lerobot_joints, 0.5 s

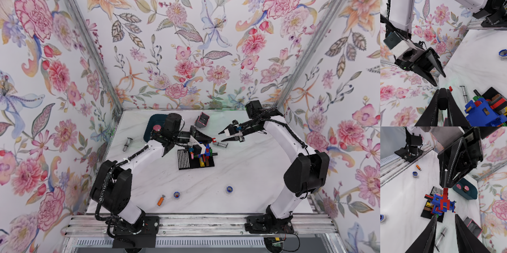R joints 12 101 94 -68 -57 -103, 324 -90 256, -4 85 -52, 86 30 42, 32. L joints -28 90 64 3 58 82, 297 -19 269, 3 -98 -22, -48 18 -86, 15. Camera -124 71 882, 63 -1 -77, 0 -100 1
{"right_j1.pos": 11.8, "right_j2.pos": 101.4, "right_j3.pos": 93.9, "right_j4.pos": -68.3, "right_j5.pos": -57.1, "right_j6.pos": -103.1, "right_grip.pos": 34, "left_j1.pos": -28.4, "left_j2.pos": 90.4, "left_j3.pos": 63.9, "left_j4.pos": 3.0, "left_j5.pos": 58.1, "left_j6.pos": 81.9, "left_grip.pos": 16}

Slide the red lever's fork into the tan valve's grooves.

{"right_j1.pos": 9.9, "right_j2.pos": 103.3, "right_j3.pos": 97.4, "right_j4.pos": -74.3, "right_j5.pos": -59.1, "right_j6.pos": -107.4, "right_grip.pos": 35, "left_j1.pos": -28.5, "left_j2.pos": 90.2, "left_j3.pos": 63.8, "left_j4.pos": 3.5, "left_j5.pos": 58.1, "left_j6.pos": 81.9, "left_grip.pos": 0}
